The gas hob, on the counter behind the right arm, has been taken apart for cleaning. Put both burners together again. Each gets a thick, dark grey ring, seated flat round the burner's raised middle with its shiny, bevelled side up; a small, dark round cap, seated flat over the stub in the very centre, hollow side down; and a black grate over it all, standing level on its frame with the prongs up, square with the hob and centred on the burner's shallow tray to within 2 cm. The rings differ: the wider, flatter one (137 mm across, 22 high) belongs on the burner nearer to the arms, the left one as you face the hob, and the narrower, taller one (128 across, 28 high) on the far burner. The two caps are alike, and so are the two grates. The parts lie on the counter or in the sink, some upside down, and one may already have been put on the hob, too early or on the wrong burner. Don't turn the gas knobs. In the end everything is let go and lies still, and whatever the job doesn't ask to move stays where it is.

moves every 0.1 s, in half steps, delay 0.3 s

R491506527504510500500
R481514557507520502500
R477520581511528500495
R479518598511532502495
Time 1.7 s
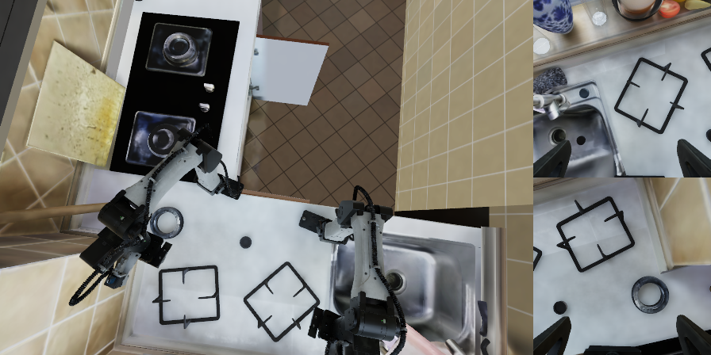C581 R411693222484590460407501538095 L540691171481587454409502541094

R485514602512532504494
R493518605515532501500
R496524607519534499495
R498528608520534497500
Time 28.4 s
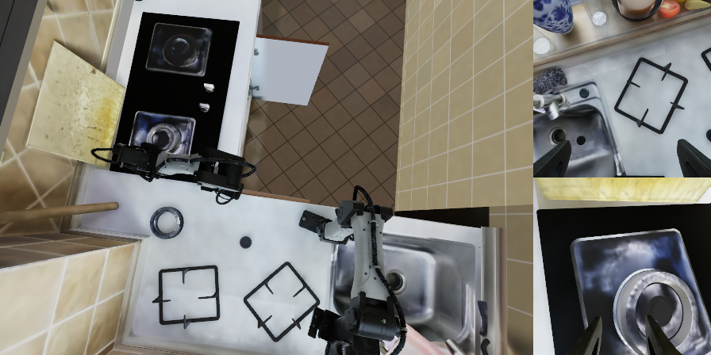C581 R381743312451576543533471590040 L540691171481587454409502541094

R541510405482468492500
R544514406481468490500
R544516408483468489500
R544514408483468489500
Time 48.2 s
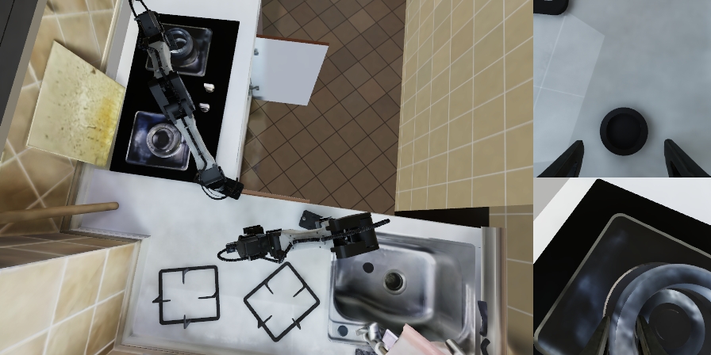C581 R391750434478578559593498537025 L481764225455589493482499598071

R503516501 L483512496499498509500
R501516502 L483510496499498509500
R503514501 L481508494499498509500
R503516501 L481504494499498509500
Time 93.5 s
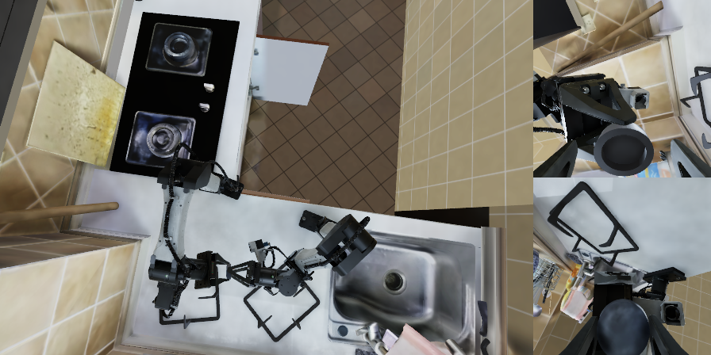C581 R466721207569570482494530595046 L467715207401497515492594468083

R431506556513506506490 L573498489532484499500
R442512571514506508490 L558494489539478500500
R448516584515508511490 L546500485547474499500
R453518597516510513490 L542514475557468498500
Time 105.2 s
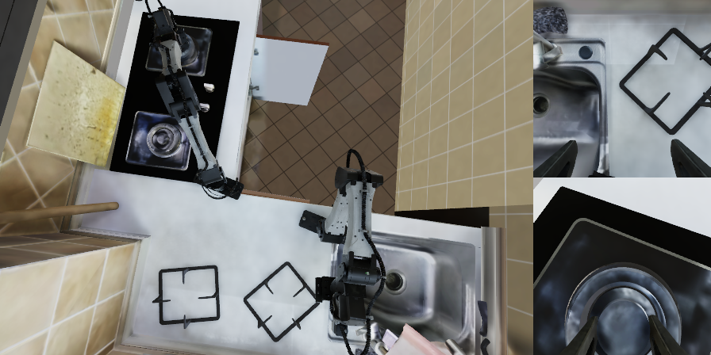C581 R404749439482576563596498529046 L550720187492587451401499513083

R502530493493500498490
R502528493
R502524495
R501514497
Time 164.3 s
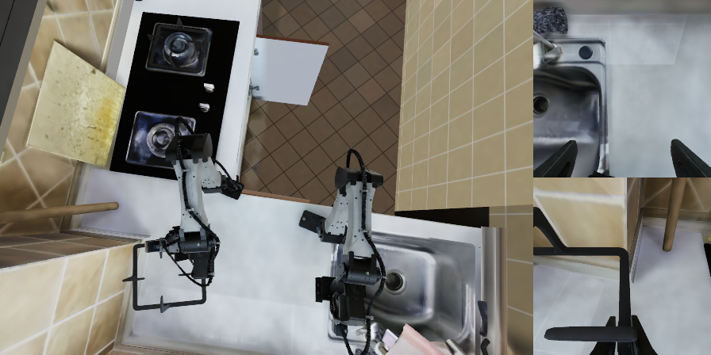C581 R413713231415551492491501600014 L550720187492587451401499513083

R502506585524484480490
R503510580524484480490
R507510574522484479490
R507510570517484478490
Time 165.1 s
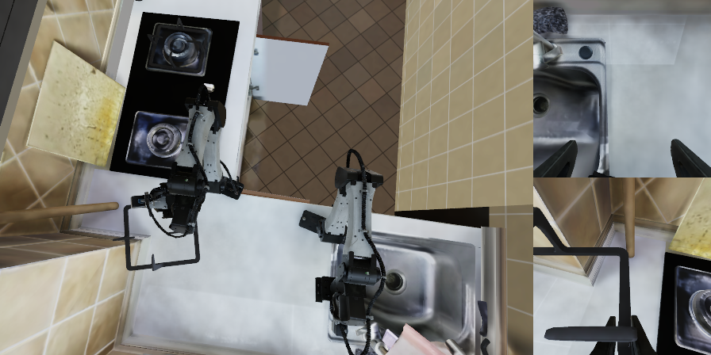C581 R408701263417556494489495599014 L550720187492587451401499513083

R509502535501502480490
R499500526498508484490
R487500518494512485490
R465494505487510494490
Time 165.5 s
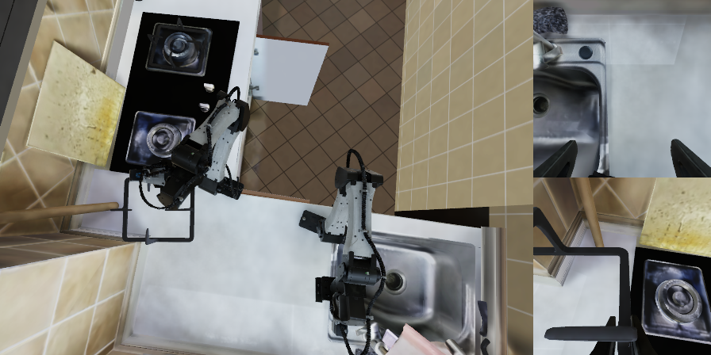C581 R409699282419558509503489599014 L550720187492587451401499513083

R440488493482504503490
R413484486480494514490
R391486488480484520490
R374496495481476524490
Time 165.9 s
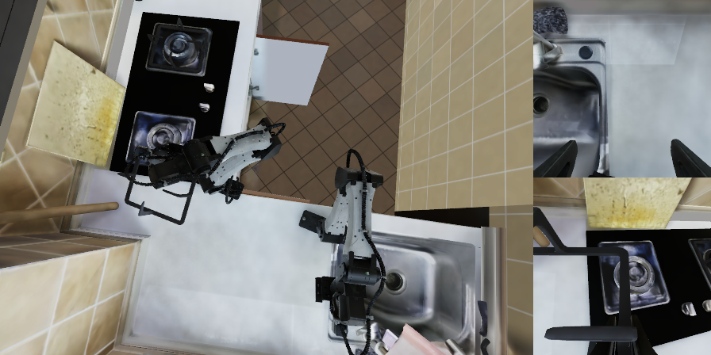C581 R415701301435564540534478591014 L550720187492587451401499513083

R365504504482470526490
R359508511484462532490
R357502518486456537490
R357500524490450542490
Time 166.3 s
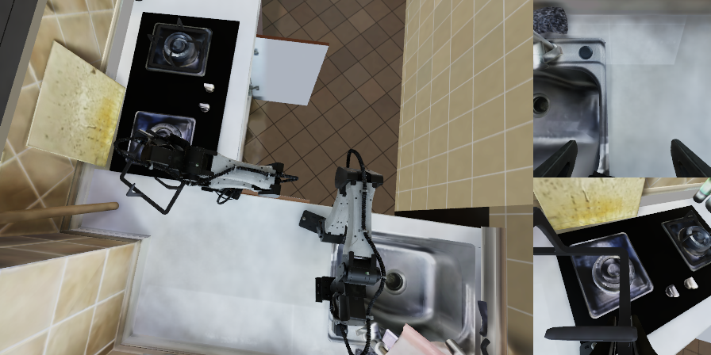C581 R415701311447566553554477581014 L550720187492587451401499513083

R358496531492446546490
R362496536494440547490
R364496537497436548490
R369496539498430552490
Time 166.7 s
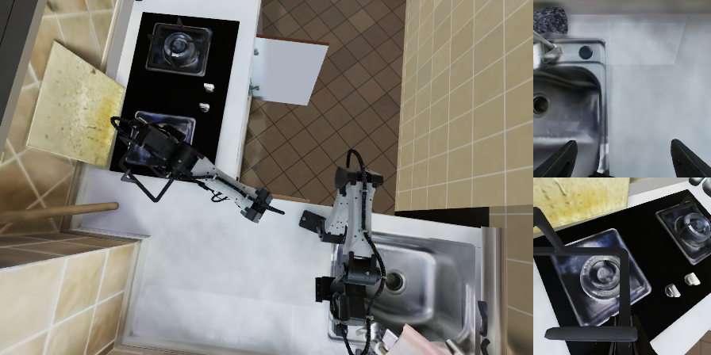C581 R410709321454570555560480577014 L550720187492587451401499513083

R373496538500426551490
R375494537501422553490
R377492536503418552490
R382496532504414554490
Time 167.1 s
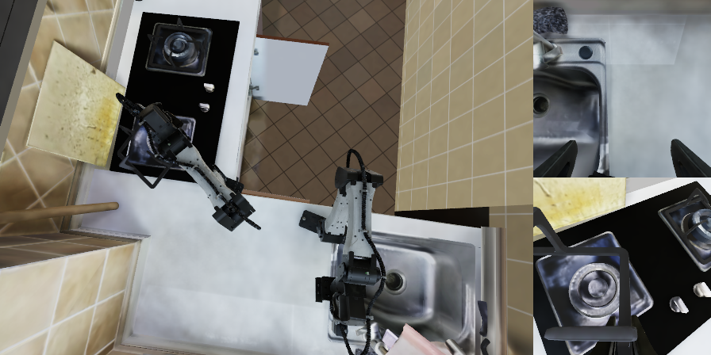C581 R405716334452572550560486579014 L550720187492587451401499513083

R389498529504414554490
R394498525504416556490
R397492522508418559490
R399488517509422563490
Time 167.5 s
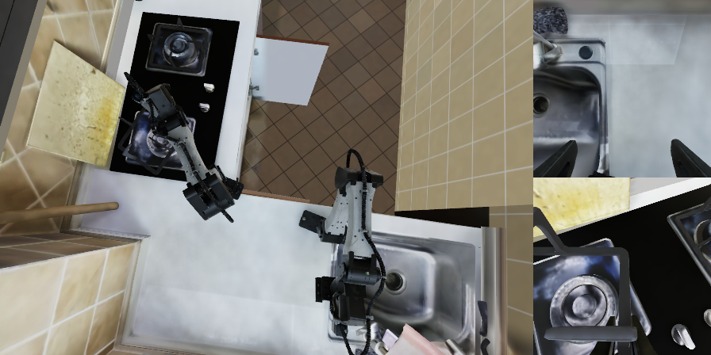C581 R400725347445573541552491585014 L550720187492587451401499513083

R402488514510424565490
R409494496507432564490
R416494476504438561490
R423490461503444559490
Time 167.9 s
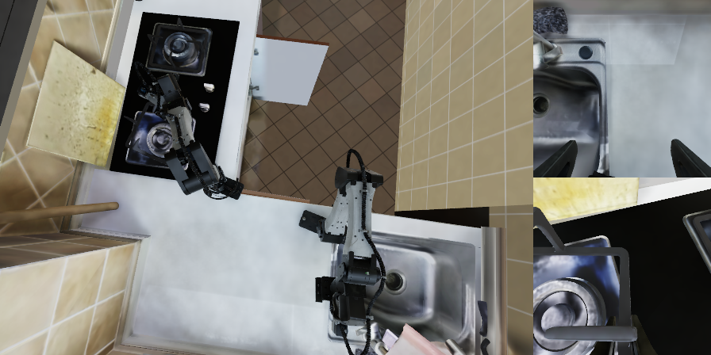C581 R397737357439573531539494592014 L550720187492587451401499513083

R429478448499446558490
R436488439493448556490
R441500430488450552490
R444508425485452551490
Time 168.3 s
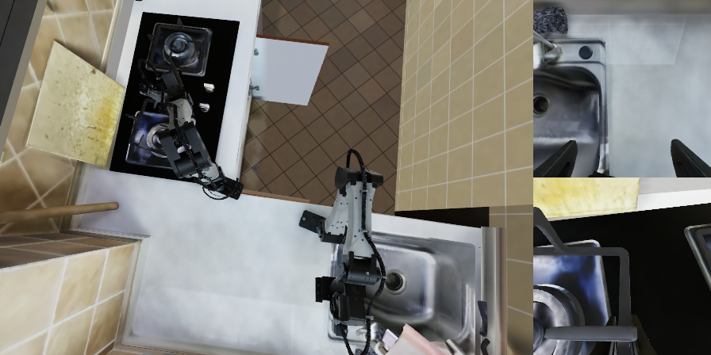C581 R393742364435569531533489594014 L550720187492587451401499513083

R445506423484452549490
R446500424485452551490
R444498427486454548490
R449502427485454546490
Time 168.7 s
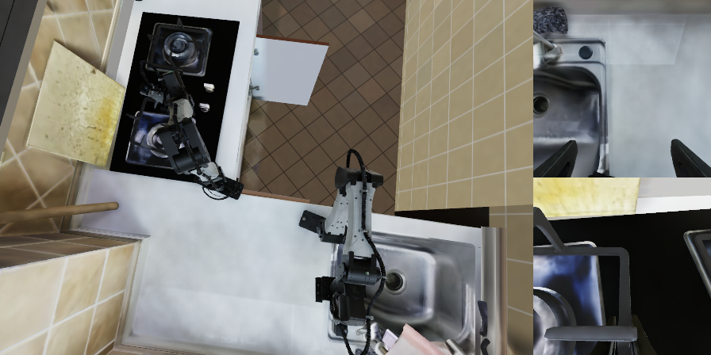C581 R393744365433567531531488594014 L550720187492587451401499513083

R451506427487456544490
R453504428487456544490
R457502426486458542490
R458500428487458539490
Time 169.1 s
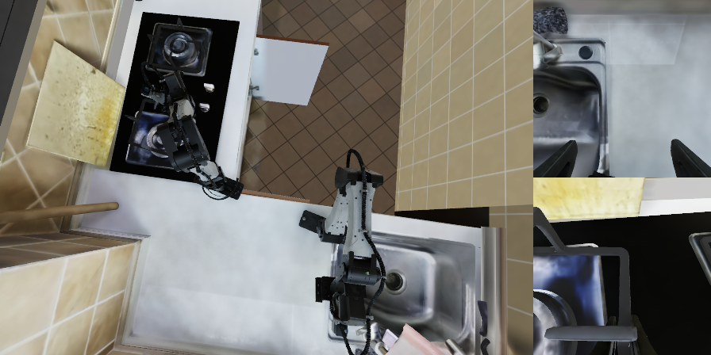C581 R391746365430565529530489595014 L550720187492587451401499513083

R460500428489458538490
R460498428489458538490
R460498428489458538490
R461494431488458537490
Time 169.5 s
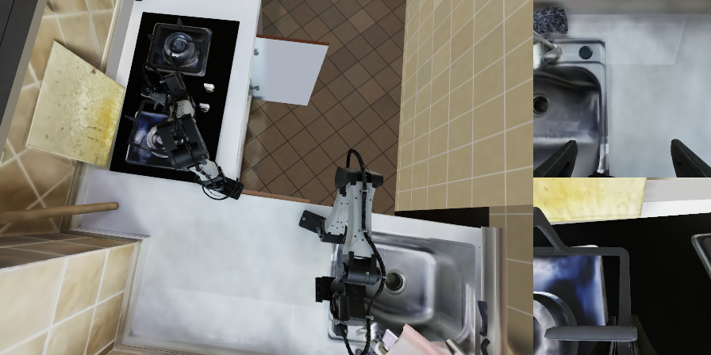C581 R391746364429564529530490595014 L550720187492587451401499513083

R465484441491462533490
R463464454496466534490
R462450461494472534490
R464454460491474533490
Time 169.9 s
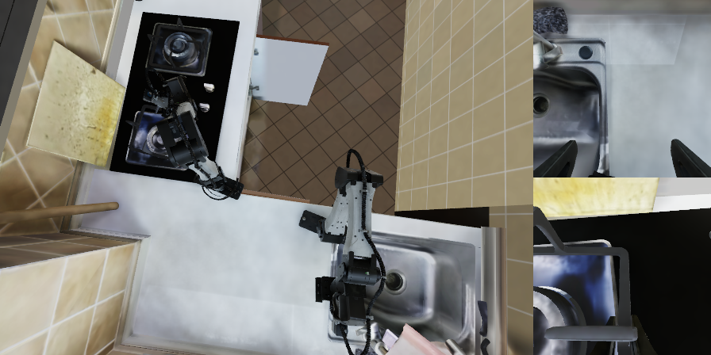C581 R390751361427564523525494597014 L550720187492587451401499513083

R466456462489476532490
R468458461486478531490
R471460462485480529490
R473464463485482527490
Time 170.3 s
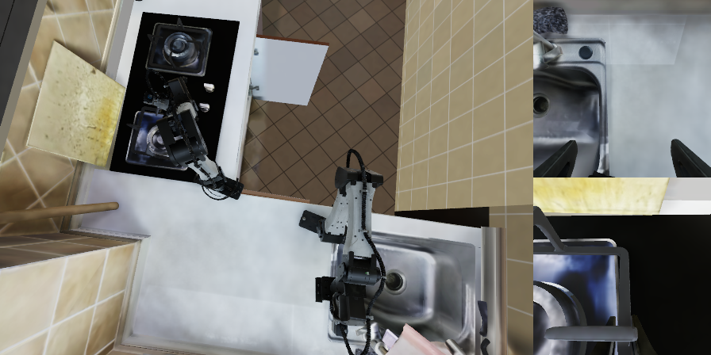C581 R390751360425562522521491597014 L550720187492587451401499513083

R473466463486482525490
R477470468487484522490
R480474471488488519490
R483478477489490515490
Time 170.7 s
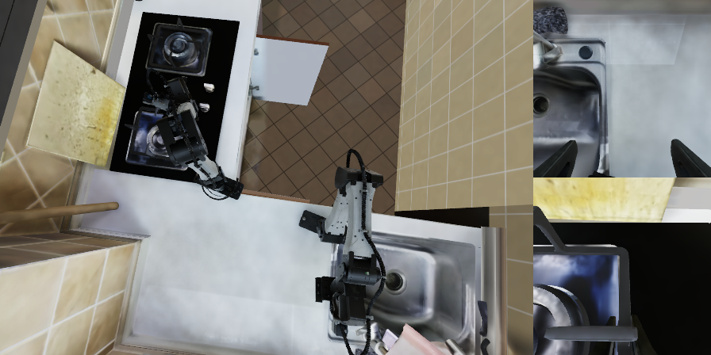C581 R389750359422559520518492598014 L550720187492587451401499513083

R487482482492492512490
R490484485495492508490
R494488489496494506490
R495492493
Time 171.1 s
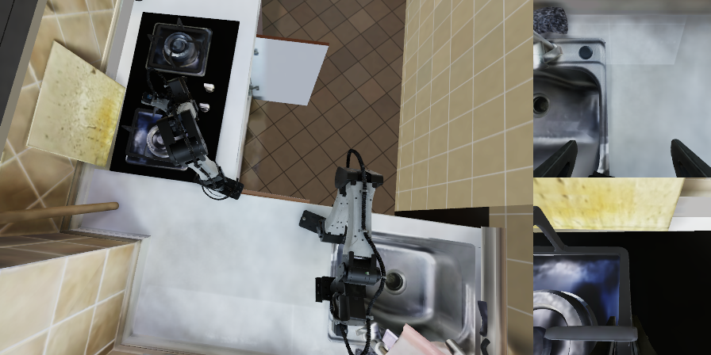C581 R387748357418555515515496599014 L550720187492587451401499513083

R499494496
hold
hold
hold
